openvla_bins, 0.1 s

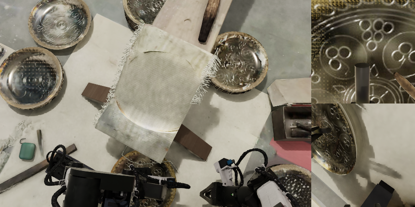R 165 302 858, -61 23 76, 78 35 52, 22. L -28 285 954, 23 20 95, 4 98 -21, 11. Camera 1039, 0 -22 -98

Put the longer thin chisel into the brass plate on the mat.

128 128 128 128 128 128 61 127 128 129 128 127 128 0
